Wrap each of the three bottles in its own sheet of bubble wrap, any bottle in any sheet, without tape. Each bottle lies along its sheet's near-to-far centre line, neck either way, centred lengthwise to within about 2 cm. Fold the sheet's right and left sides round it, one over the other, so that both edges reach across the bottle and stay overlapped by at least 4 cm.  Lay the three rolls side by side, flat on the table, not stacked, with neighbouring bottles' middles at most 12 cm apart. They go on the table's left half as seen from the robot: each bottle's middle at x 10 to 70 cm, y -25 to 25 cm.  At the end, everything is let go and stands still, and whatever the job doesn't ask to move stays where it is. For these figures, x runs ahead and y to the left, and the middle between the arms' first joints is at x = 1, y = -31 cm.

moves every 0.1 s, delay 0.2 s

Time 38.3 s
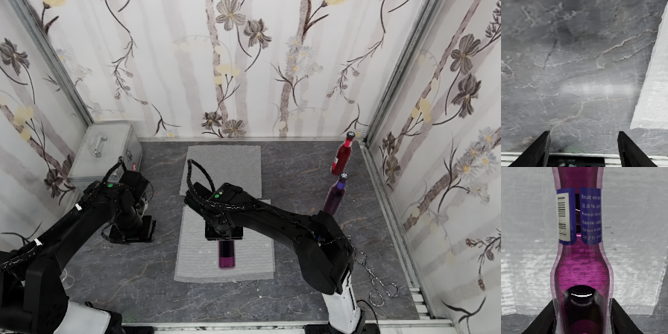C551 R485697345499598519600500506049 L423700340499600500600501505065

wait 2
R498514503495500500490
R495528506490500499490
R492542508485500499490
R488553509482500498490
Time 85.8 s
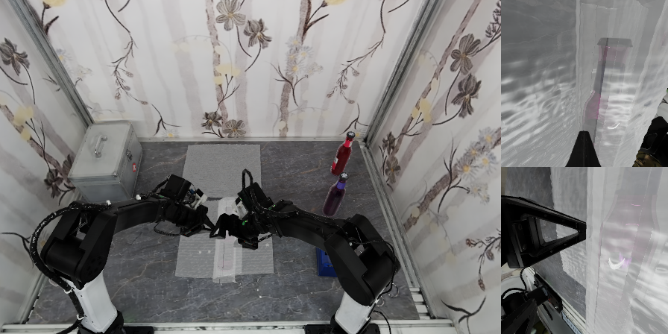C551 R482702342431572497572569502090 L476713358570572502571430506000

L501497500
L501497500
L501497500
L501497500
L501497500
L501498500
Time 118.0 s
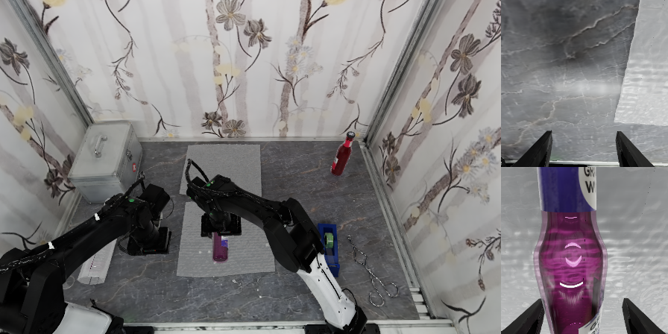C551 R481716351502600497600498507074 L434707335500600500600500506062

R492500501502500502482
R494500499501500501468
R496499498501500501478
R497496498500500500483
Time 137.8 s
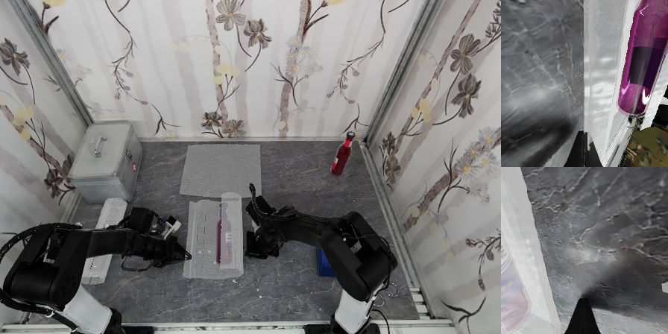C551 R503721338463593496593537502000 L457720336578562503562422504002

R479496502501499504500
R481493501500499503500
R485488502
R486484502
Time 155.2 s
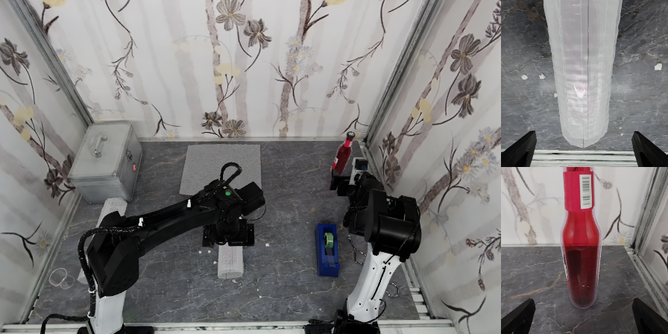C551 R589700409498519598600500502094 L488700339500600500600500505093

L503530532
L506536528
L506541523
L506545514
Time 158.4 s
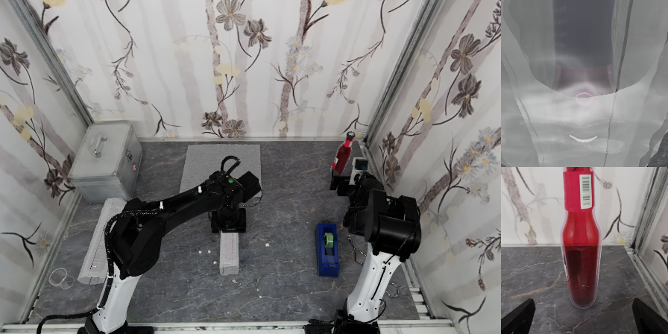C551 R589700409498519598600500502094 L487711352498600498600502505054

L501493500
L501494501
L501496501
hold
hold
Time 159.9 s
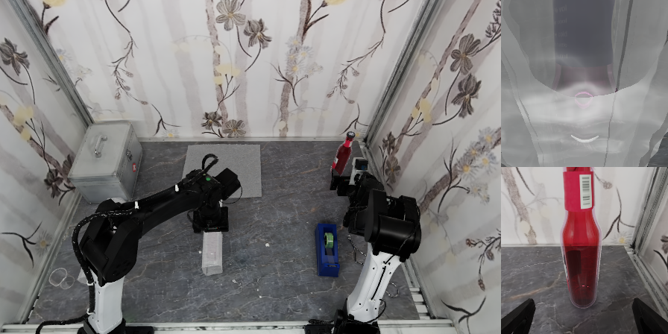C551 R589700409498519598600500502094 L474708351500600499600500507054

L466505502
L466505502501503500490
L458507499501503501490
L466506499
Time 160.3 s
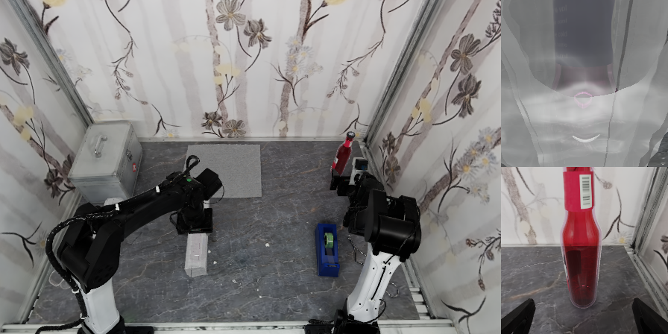C551 R589700409498519598600500502094 L462708350500600499600500506054

L466506499
L465507500500503501490
L458508498500504501490
L466508498499503501490
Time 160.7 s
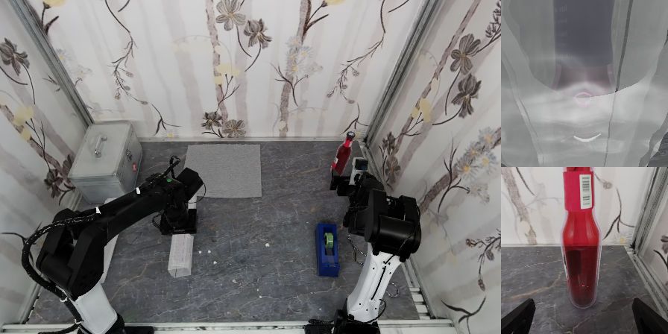C551 R589700409498519598600500502094 L451708350501600500600499506054

L466507498499503501490
L465508499500504501490
L458508496499504501490
L466508497499503502490
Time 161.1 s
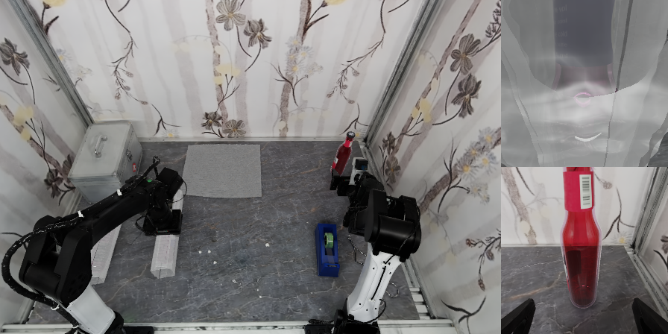C551 R589700409498519598600500502094 L439708349501600500600499506054

L467508497499504501490
L465509497499504501490
L459510495498504501490
L454515496498503501490
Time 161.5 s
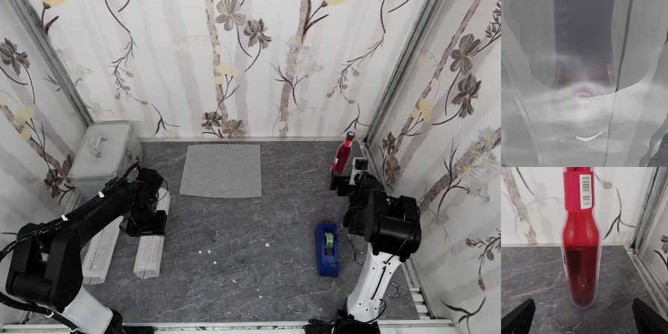C551 R589700409498519598600500502094 L428708349501600501600499506053

L456520496499505501490
L469531496499506501490
L481538498499506501490
L492533501499505501490
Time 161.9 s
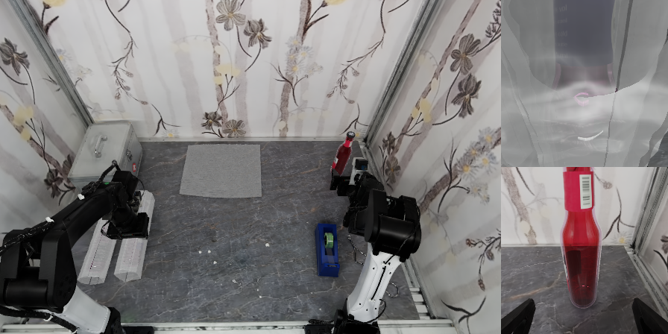C551 R589700409498519598600500502094 L414711347501600500600499507053

L498528503499504500490
L499522503499502500514
L500519500
L504517498497501501520
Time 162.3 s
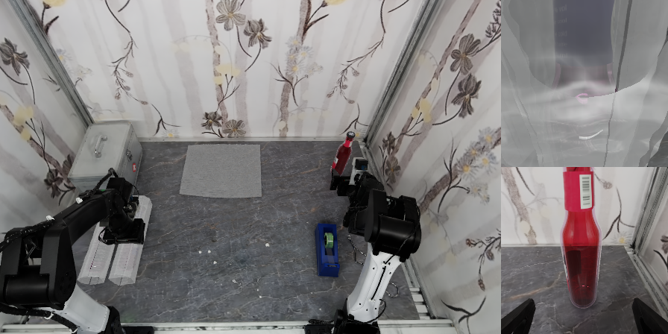C551 R589700409498519598600500502094 L411716347500600502600500503055

L508517495495501500509
L510509493494500500521
L511502492494499500517
L510486492494498500511
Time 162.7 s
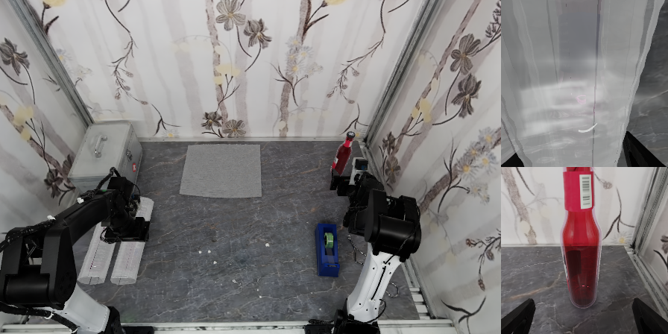C551 R589700409498519598600500502094 L412716349500600505600500502078

L508473493495498500500
L518475492495498500500
L528485489493498500500
L537498486490498501500
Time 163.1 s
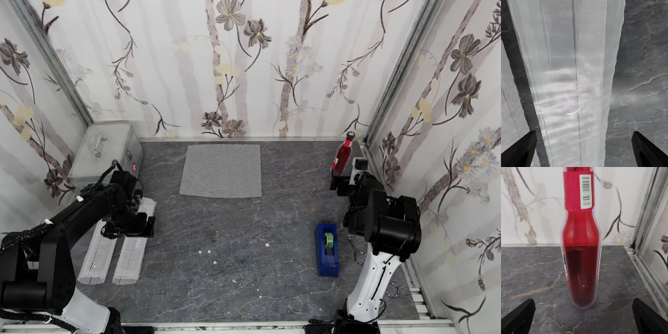C551 R589700409498519598600500502094 L415708350500600507600500501093

L537503487490497501500
L527492490491495501491
L517483492492495501491
L513492506495495502494
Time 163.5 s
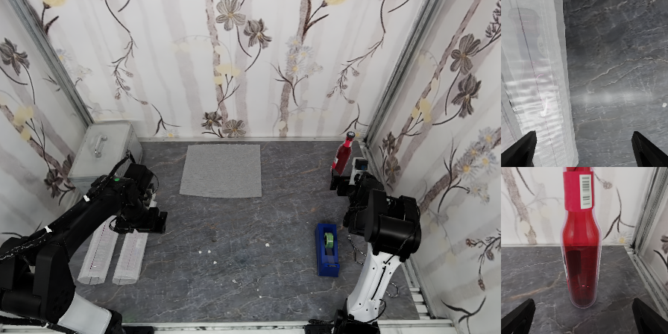C551 R589700409498519598600500502094 L427700349501600507600499498091

L514507518497496502500
L516521527498497502500
L518530534499497503500
L519530540502497503500
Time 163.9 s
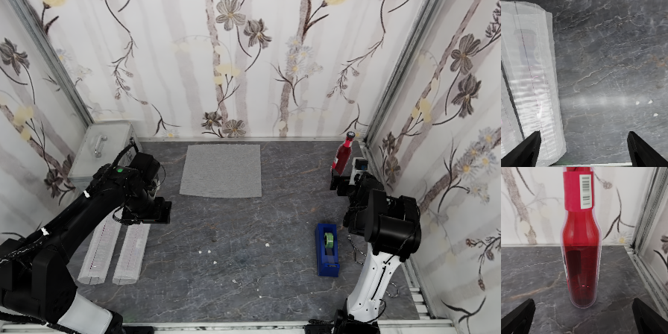C551 R589700409498519598600500502094 L433692353502599511600498500084

L519527544505498503500
L518526546507498503500
L518527547507498503500
L517529546507498503500
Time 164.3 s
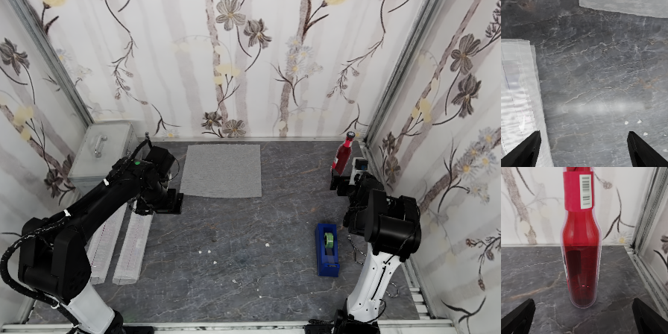C551 R589700409498519598600500502094 L439695364502599515600498500084

L518530547507498503500
L518530547507498503500
L518530548507498503500
L519531548507498503500
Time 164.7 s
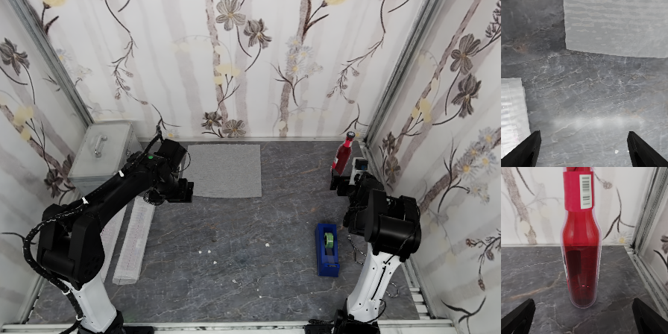C551 R589700409498519598600500502094 L445697377502597525600498500084

L518532547507498503500
L518534546507498503500
L518534546507498503500
L519535547508498503500
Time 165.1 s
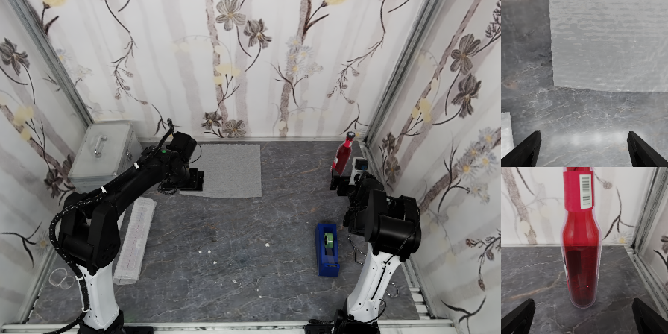C551 R589700409498519598600500502094 L451698391503594535600497499084

L519535547508498503500
L518536546508497503500
L518537546507497503500
L517538544507497503500
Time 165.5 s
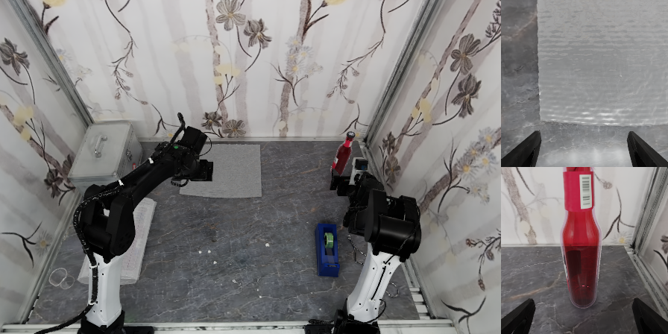C551 R589700409498519598600500502094 L458700404503590544600497499084

L511537533504498503500
L509538526503498504500
L507537523502498504500
L508537524502498503500
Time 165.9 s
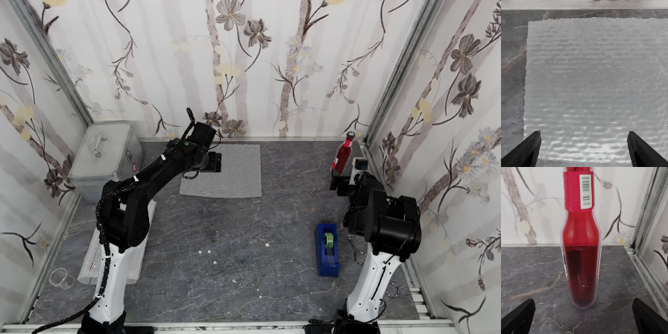C551 R589700409498519598600500502094 L463701415503585552600497499084

L507539521501498503500
L505540517500498504500
L504540515500498504500
L504540513500499504500
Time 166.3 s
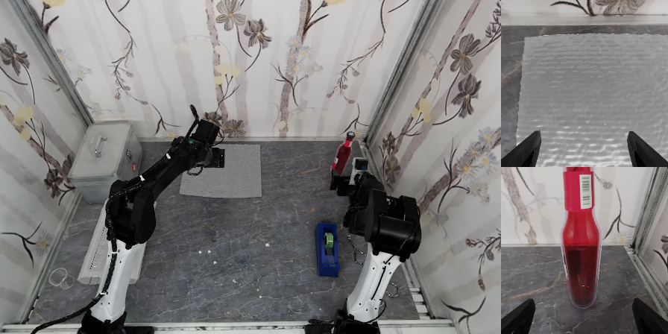C551 R589700409498519598600500502094 L466701421503583556600497500084

L504540512499499503500
L504539513499499503500
L504539513499499503500
L502540509498499504500
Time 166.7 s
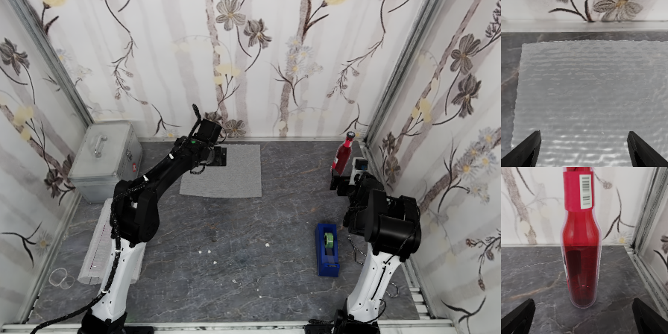C551 R589700409498519598600500502094 L467701424502581558600497500084

L500541505497499504500
L499542503497499504500
L499541503497499504500
L499542503497499504500
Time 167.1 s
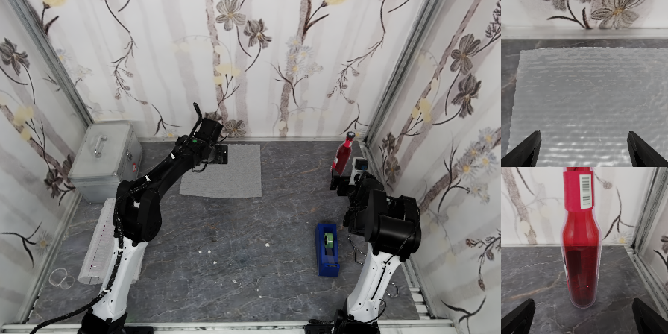C551 R589700409498519598600500502094 L468701426503580560600497500084

L499542503496499504500
L499541501496499504500
L498534499496499504500
L499519499497499502500
L500503501
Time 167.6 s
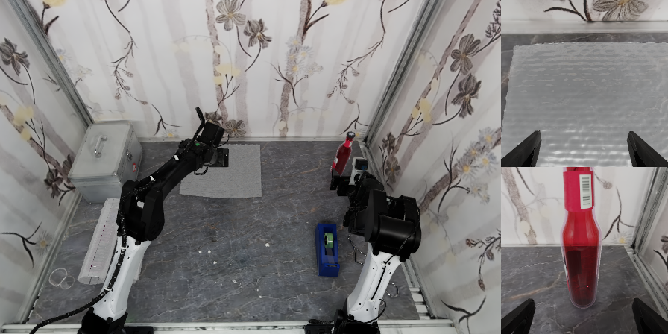C551 R589700409498519598600500502094 L468709427500581558600499500084

L500495502
L500493502
L500494502
L500495501
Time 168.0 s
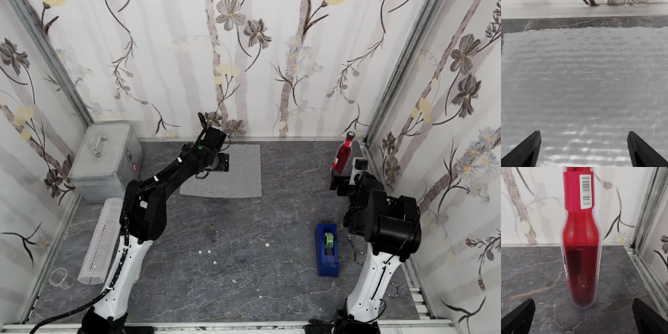C551 R589700409498519598600500502094 L467713427499582557600501501084

L500496501
hold
hold
hold
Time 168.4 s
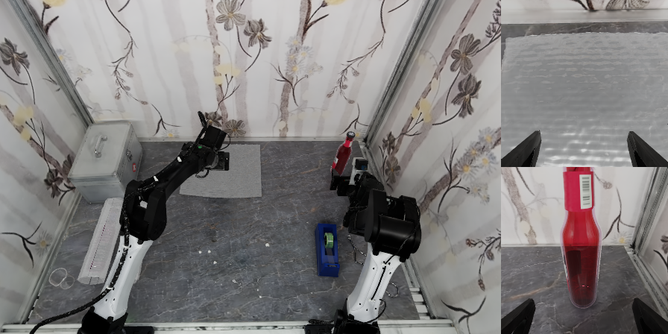C551 R589700409498519598600500502094 L468712427499582558600500501084

L500501498
L500501498
hold
hold
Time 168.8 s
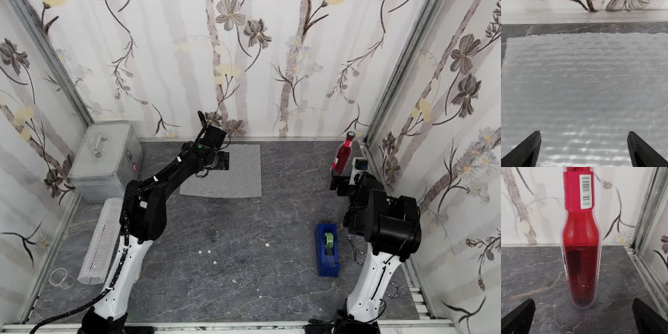C551 R589700409498519598600500502094 L468711427499582557600500501084

hold
R500502511 L501516498
R500504523 L501531497497500500500
R501505525 L501533497
R499512530 L503534495
R497519532496500501500 L504536491498500500500
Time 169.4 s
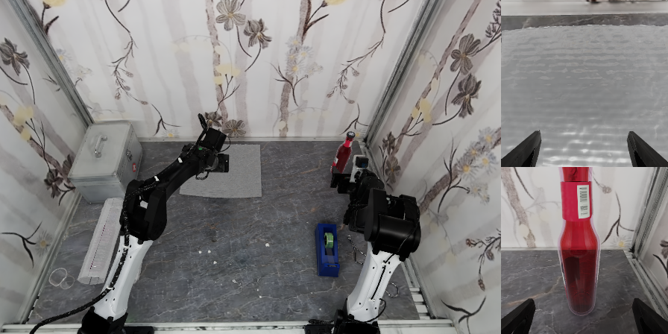C551 R590698413498517599600500502094 L467715426499583556600501501084

R497521538496500501500 L506531481497500500500
R497520540496500501500 L509519476498501499500
R498519527496501501473 L508518460494501500500
R498517514496501501473 L509518450491502500500
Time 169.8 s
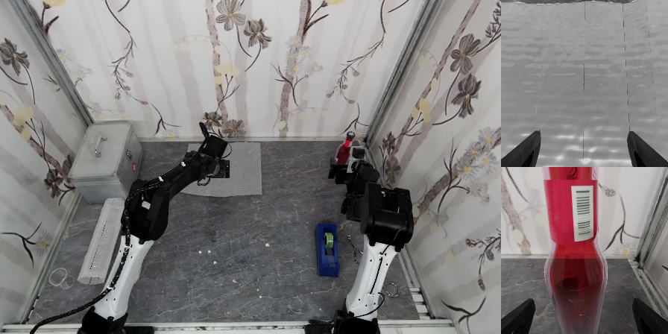C551 R590699423497516599600499503094 L468722426498582557600500503084

R499516504496501501461 L509518445489501500500
R499514502497501501475 L508518444488501500500
R499513502497501501475 L507518444488501500500
R500513502497501501482 L506517444487500500500
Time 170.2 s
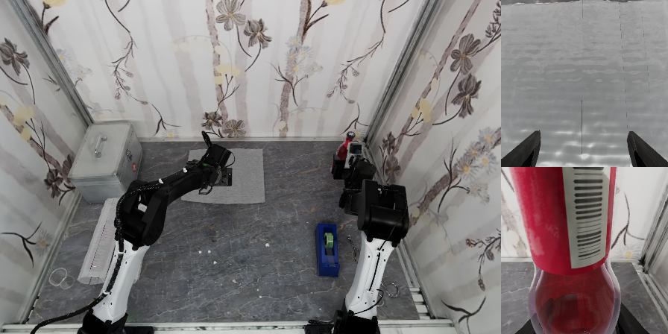C551 R589700428497517599600499503052 L471722416498582557600501502084

R500498502497501501482 L505517443487500500500
R500484500497501501482 L505517442487500500500
R499470496497501501490 L504517440487500500500
R497456493497500501490 L504517441487500500500
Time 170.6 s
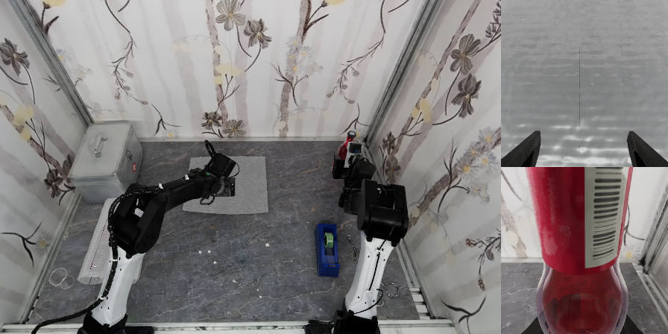C551 R589700428498517599600499502049 L474722404498584554600501502084

R497456494 L501516454488500500500
R488448488500499499490 L501516453488500500500
R481439483502499498490 L500516450487500500500
R471439476501498498490 L500516445487500501500
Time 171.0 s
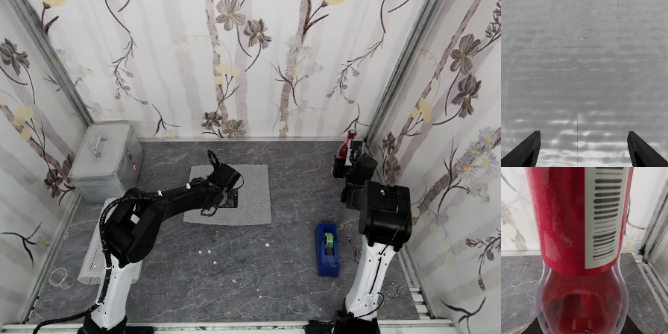C551 R589700426499529596600502501049 L476722392499586551600500502084

R464438474501498497490 L502516445487500501500
R466437478504498497490 L500516450487500500500
R467437479505498496490 L498516452487499500500
R470439479505499497490 L497516453487499501500
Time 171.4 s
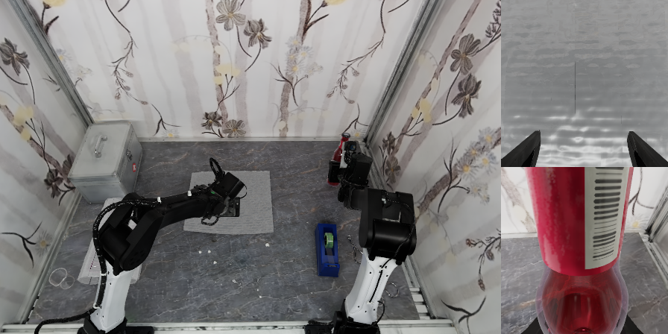C551 R581699417498545589600503501049 L479722383499587549600500502084

R471442478504500497490 L498516452487500501500
R470444477503500498490 L498516450487500501500
R469446477503500498490 L497516449487500501500
R470449476503501499490 L496516450487499501500
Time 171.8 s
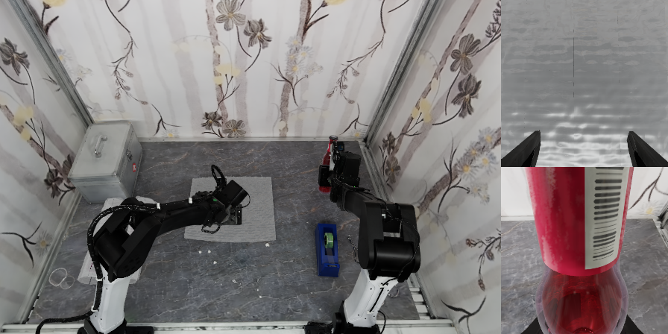C551 R570695407497555583600501503049 L480722375499588547600500502084

R470452476502501500490 L496516451487499502500
R470454475501502501490 L496516451487499502500
R471456476501502501490 L495516451487499502500
R471454478501503501490 L494515450486499502500
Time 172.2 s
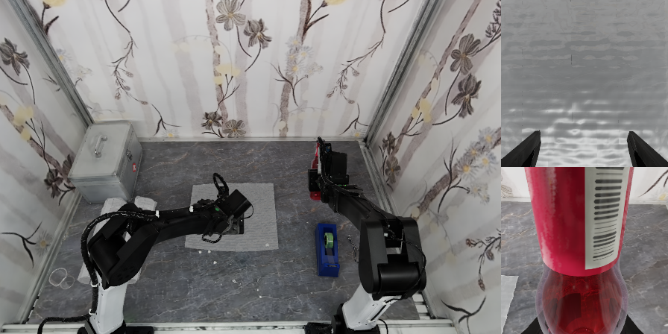C551 R559692397497566575600499505049 L482722366500590545600499502084

R470451480502503502490 L494515450486499502500
R471447484504503502490 L493515451486499502500
R481447494508504503490 L492515459487499502500
R493449503512504503490 L492515457487499502500
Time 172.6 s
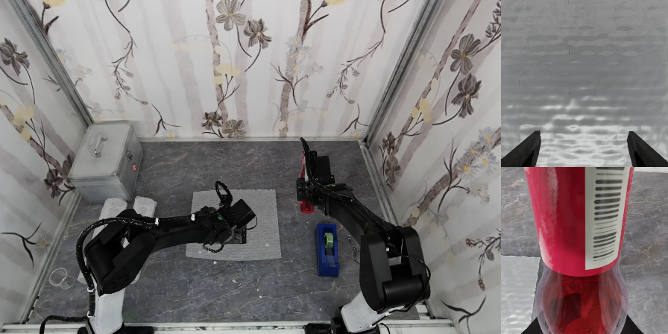C551 R548693386498577564600497507049 L484722357500591542600499502084

R501453510514505504490 L492515456487499502500
R504454513515504503490 L492515453487500503500
R502453515516503504490 L491515460488500503500
R501452516517502504490 L490515464488499503500
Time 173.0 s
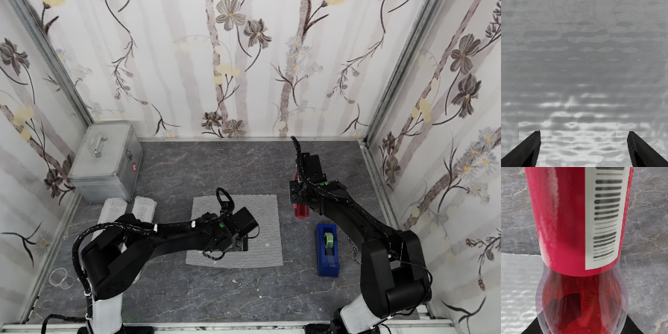C551 R544692381499581559600497506049 L486722351501592540600498502084

R500454516516502504490 L489515466488499503500
R500463514514502503490 L489515466488499503500
R500477511509501502490 L489515466489499503500
R500493506504500501490 L489515467489499503500
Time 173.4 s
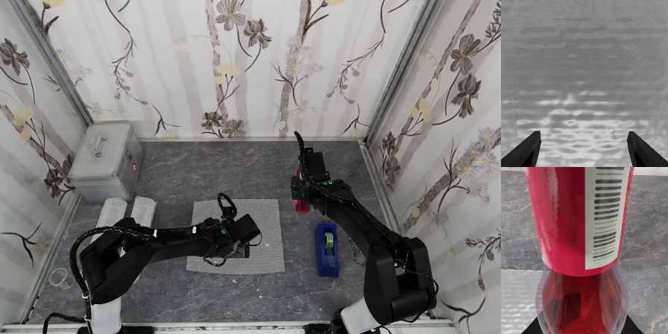C551 R544684383498575566600498504049 L487722346501593538600498502084

R500503502 L489515467489499503500
R499505500 L489515468489500503500
R498505500 L488515470489500504500
R498505500 L487515473489500504500
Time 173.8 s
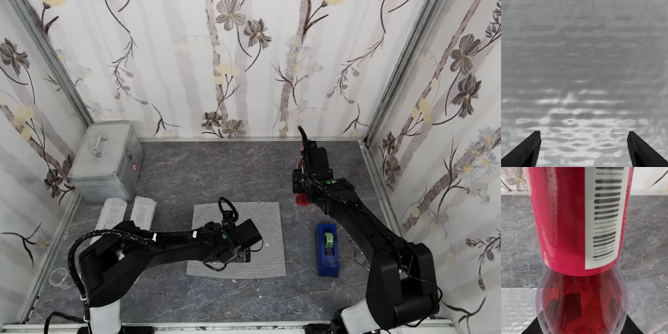C551 R545679385498571571600500503049 L488722342501593537600498502084

R498505500 L487515476489500504500
R499505500 L487515477489500504500
R499505499 L487515477489500504500
R499505499 L487515477490500504500
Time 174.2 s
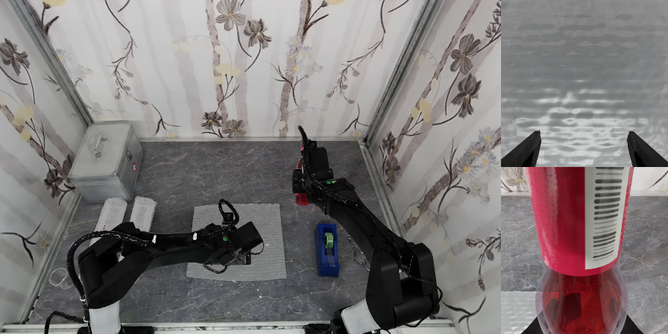C551 R545679386498570571600500503049 L488722341501593537600498503084

R499505499 L487515477490500504500
R499505499 L487515477489500504500
R499505499 L487515478490500504500
R499504499 L487515478490500504500
R499503499 L487515478490500504500
R500503499 L487515478490500504500
R500502499 L487515478490500504500
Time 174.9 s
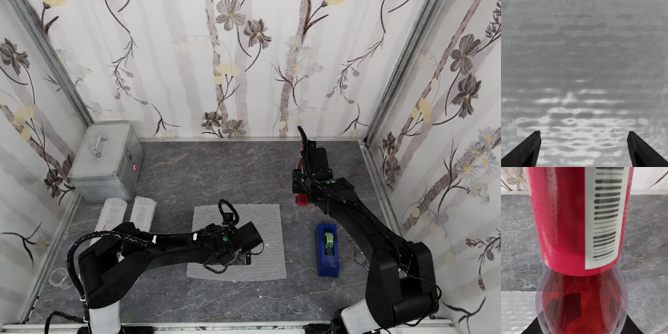C551 R544680386498571570600500503049 L488722341501593537600498503084

R500502499 L487515478490500504500
R500502499 L487515478490500504500
L487515478490500504500
L487515478490500504500
L487515478490500504500
L487515478490500504500
L487515478490500504500
L487515478490500504500
L487515478490500504500
L487515478490500504500
R488504492496500500490 L489504480490500504500
R476508483491500500490 L490494482490500504500
R468512476487501500490 L492485484490500504500
